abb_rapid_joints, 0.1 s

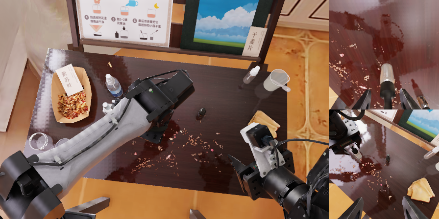R joints -22 60 60 -64 -36 -52, 247 -216 208, 53 44 -72, 62 -78 -1, 59. L joints -39 116 95 -69 1 -114, 301 -11 72, -1 -1 -100, 96 -26 -1, 43. Camera 179 -53 760, 24 3 -97, 14 -99 0
T_ROB_R: MoveAbsJ [-21.8,60.0,59.5,-64.1,-36.4,-51.5], vmax, fine, tool0;
T_ROB_R: g_MoveTo 59.3;
T_ROB_L: MoveAbsJ [-38.6,115.5,94.6,-68.5,1.2,-113.9], vmax, fine, tool0;
T_ROB_L: g_MoveTo 43.3;

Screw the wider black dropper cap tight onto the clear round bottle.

T_ROB_R: g_MoveTo 60.3;
T_ROB_L: MoveAbsJ [-38.6,116.2,93.9,-67.2,0.9,-114.6], vmax, fine, tool0;
T_ROB_L: g_MoveTo 43.7;
